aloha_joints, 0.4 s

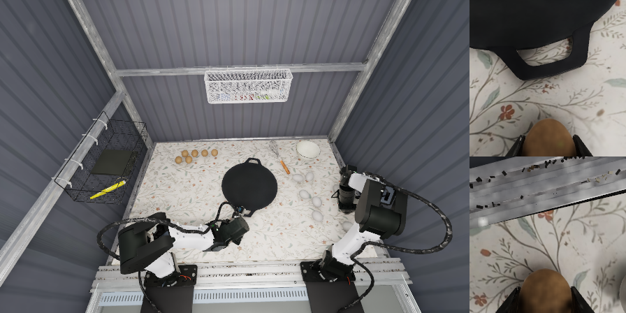R joints -23 101 57 -43 20 81, 251 -474 26, -10 -33 -94, -97 25 1, 41. L joints -66 88 31 -2 -22 -31, 182 45 22, 53 -29 -80, -48 -87 -1, 41. Camera -132 45 890, 64 0 -77, -2 -100 -2
[-1.156, 1.536, 0.534, -0.034, -0.380, -0.542, 0.44, -0.396, 1.765, 0.991, -0.758, 0.354, 1.418, 0.44]

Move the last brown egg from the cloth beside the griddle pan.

[-1.133, 1.444, 0.584, -0.172, -0.366, -0.519, 0.39, -0.386, 1.695, 1.054, -0.898, 0.354, 1.404, 0.40]
